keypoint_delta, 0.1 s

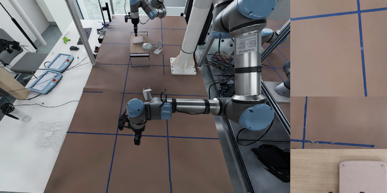R -96 743 1304, 0 100 0, -3 0 100, 45. L -32 781 249, 4 100 -8, 15 7 99, 88. Camera 1007, 0 83 57, 100 0 0

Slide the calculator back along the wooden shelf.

R493492510
